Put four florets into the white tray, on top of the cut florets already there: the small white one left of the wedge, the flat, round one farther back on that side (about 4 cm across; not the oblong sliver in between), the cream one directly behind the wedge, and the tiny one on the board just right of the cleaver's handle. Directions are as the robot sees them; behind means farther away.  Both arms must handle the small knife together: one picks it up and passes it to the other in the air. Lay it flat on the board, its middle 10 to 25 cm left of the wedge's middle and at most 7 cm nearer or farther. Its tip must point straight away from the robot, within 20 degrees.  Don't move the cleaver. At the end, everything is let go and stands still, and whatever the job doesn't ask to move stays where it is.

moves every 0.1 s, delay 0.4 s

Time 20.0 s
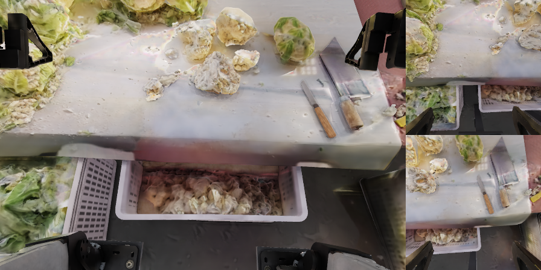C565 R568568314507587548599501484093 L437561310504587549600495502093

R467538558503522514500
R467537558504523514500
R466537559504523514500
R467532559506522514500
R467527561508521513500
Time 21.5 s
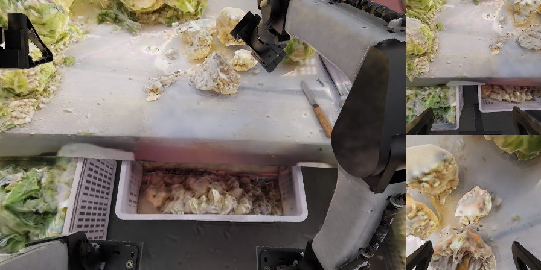C565 R536616365498589546573533440093 L437561310504587549600495502093

R500498506
R501498506
R500499504
R500502502
R500503500
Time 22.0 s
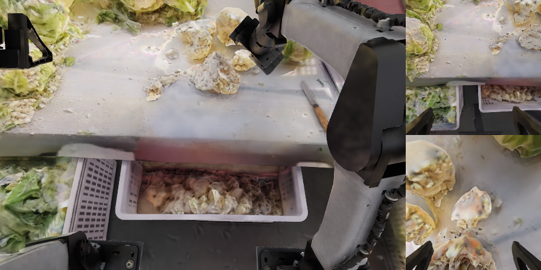C565 R536617366498589546573533439093 L437561310504587549600495502093

hold
hold
hold
hold
R500505503 L502502510502503500500
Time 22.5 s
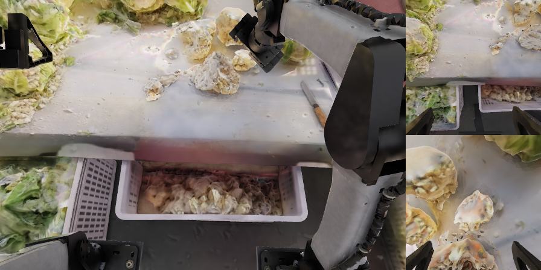C565 R536617367500588547572532439093 L437561310504587549600495502093

R499510506 L505505519504506500500
R499515512 L511514534505512501500
R499519516502500501500 L517522545506518500500
R500519519 L524529555508524500495
R500518520503500501500 L527533561509528500495
R500516518 L530535564510530500491
R500516515501500501500 L532536565510531499494
R501514508 L533537563509531499493
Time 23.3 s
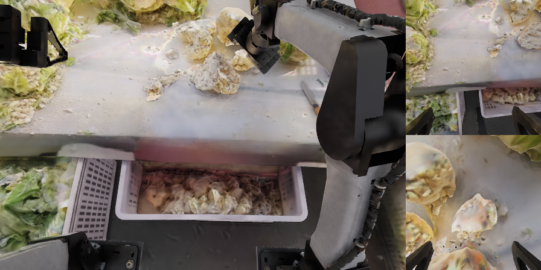C565 R535623371500589547572532439093 L440570319509587548599495489091

R502512505499500500500 L533537561508531498495
R503508502 L533538559508531498493
R503504502 L533535559508531497500
R503502501 L533532557508531496494
R503500501 L534533554506531495500
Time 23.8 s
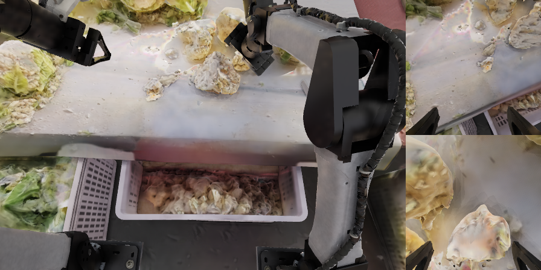C565 R534630375500588547572532439093 L450590340526587543590495456079

R503500501500500500495 L533529553506530495494
R503501501500500500495 L533526551506529495500
R503501501500500500491 L533521546506524495500
R503501501500499500491 L533519540506520496500
R501501500500499500491 L531524529504514496500
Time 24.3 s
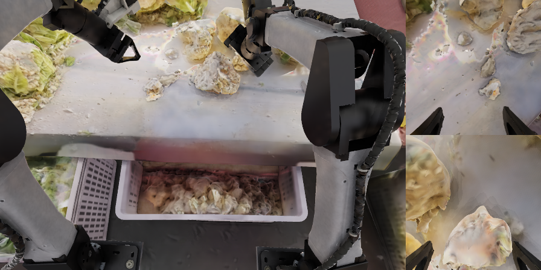C565 R534631375500589546572532439092 L460609362541585533570494428070

R500501500500499500491 L528531522502510496500
R498501500500499500491 L522534509497506496500
R498501499500499500491 L517532504496504496500
R498501499500499501491 L512518501498503497500
R498500499500499501491 L509506502500502496500
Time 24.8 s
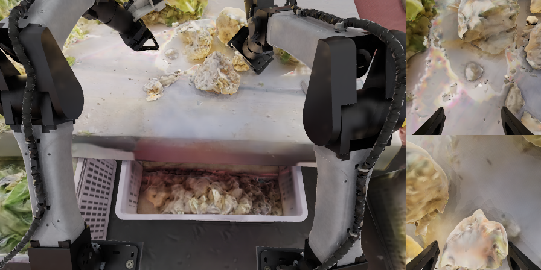C565 R535631376500588547572532438076 L470620380548583530553499415068

R498501499500499501491 L508499503501502496500
R499501499500500501495 L507499502501502496500
R499501499499500500495 L507499501500502496500
R500501499499500500495 L507499501500502496500
R500501498499500500506 L506499501500502497500
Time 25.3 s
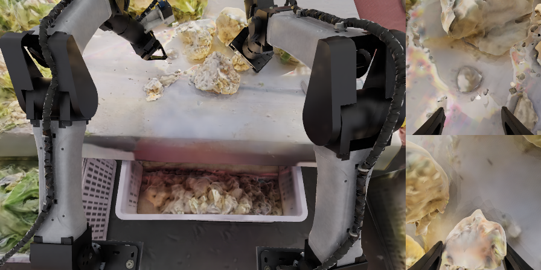C565 R535631376500588547572532439068 L472629380548584526551497414068

L505501499
L503502497
L502502497
L501501498
L500501498
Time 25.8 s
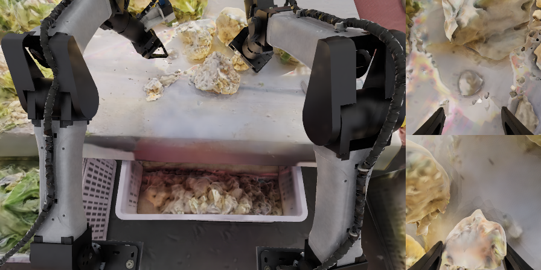C565 R535631376500588547572533439068 L473628381551582526551496414068

hold
hold
hold
R501496496498500500500 L501507501499499500500
R502492492496500500500 L502514501497499501500
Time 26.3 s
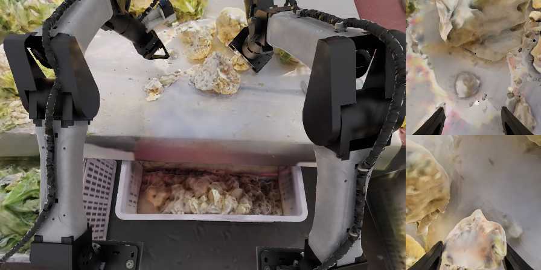C565 R535631376500588547572533439068 L474628381552582525550495413068

R505482489495500499500 L506518505
R507472488494500499500 L509518509
R509453490496499499500 L511512512500498500500
R510434495500498500500 L512506514502498500500
R507421494504493501500 L509506512502497501500
R504413489506488501500 L507509511
R497423474504476500500 L503513506499497501500
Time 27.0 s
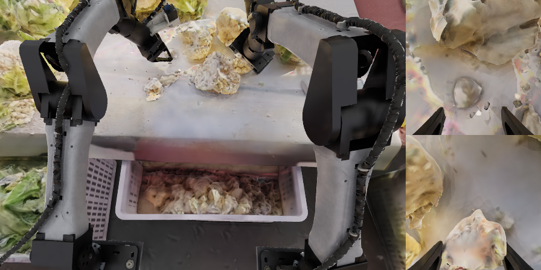C565 R536629372500592539573527437068 L477634383552582523548494413068

R492435463503467499500 L500514506499497501500
R487457444500455497500 L497510505499497501500
R484476431497447495500 L496505502499497502500
R483487422496443493500 L496503501499497502500
R482487421498441493500 L495504501499497502500
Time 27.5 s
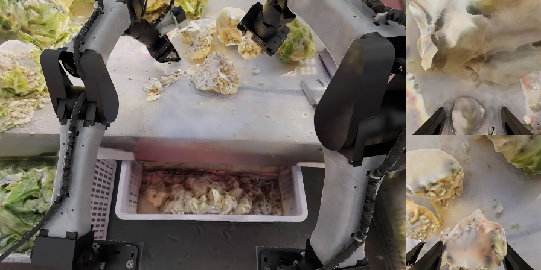C565 R537607368493592540582528451068 L482637386553581524548495412068

R482487423502440493500 L495504501499497502495
R480486425504440493500 L496504501499497502495
R479495431507441492500 L496503500499497501491
R479504437509444492500 L496504499498498501491
R481519440510446493500 L496503498498498501491
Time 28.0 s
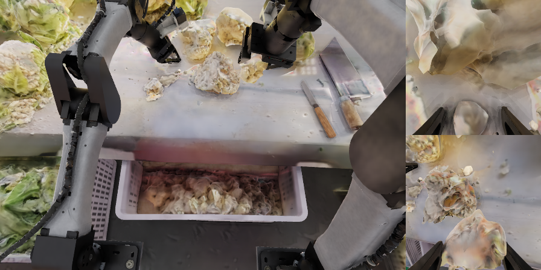C565 R532605340480596521598519508068 L482638386553581525548496412066

R482528444511449493500 L497502497497499501491
R483534448512450494500 L498503497498500501491
R483536451514451494500 L499502497498500500491
R482538454514454496500 L500503499500500500491
R482541456514456497500 L501503499499501500491
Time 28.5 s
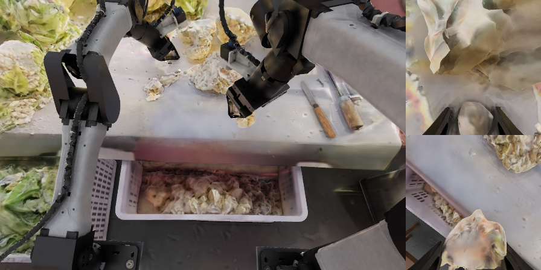C565 R524612310479598507571510569068 L481638387552581527550497413050

R482543466514464500500 L501503498499501500491
R483545476513471502500 L500502499500500500491
R485543493513483505500 L500503499500501500495
R485542506512491506500 L500503499500501500495
R488543511509496505500 L500502500500500500495
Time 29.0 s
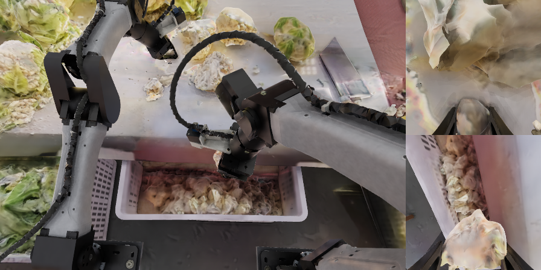C565 R518632285484599501520502598068 L481638387551582526550496414039

R491543511508498504500 L500502500500500500506
R493539510507499504500 L500502500
R494536508506499503500 L500502499
R494531508505499503500 L500502499
R494527507504499503500 L500502499
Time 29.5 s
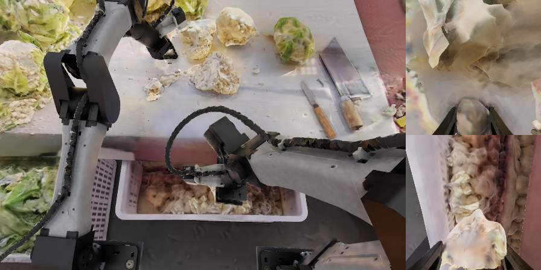C565 R516652280482598504506497600068 L481638387551582526550496414039

R496521505503499502500 L500502499
R499518502 L500502499
R502513497500499500500 L500502499
R505511493499499498500 L500502499
R505508493498499498500 L500502499
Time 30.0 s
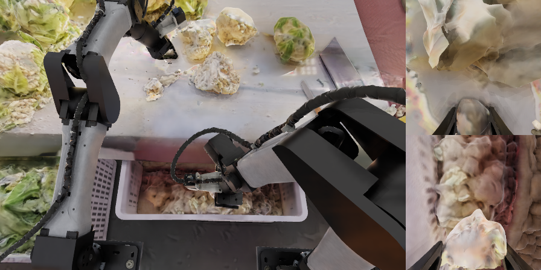C565 R516666280482598505506496600068 L481638387551582526550496414039

R506507493498500497500 L500502499
R506507493498500497500 L500502499
R506507493498500497500 L500502499
R506507493498500498514 L500502499
R506507493498500498512 L500502499
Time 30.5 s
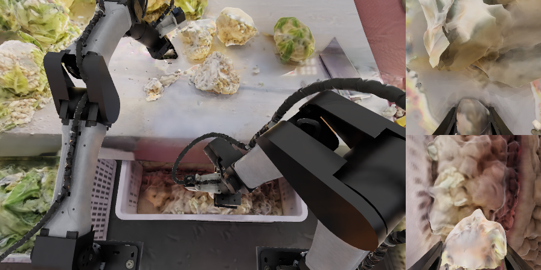C565 R516668280481598506506495600068 L481638387552581526550496414039

R505506493498500498508 L500502499
R503501496 L500502499
L500502499
L500502499
L500502499
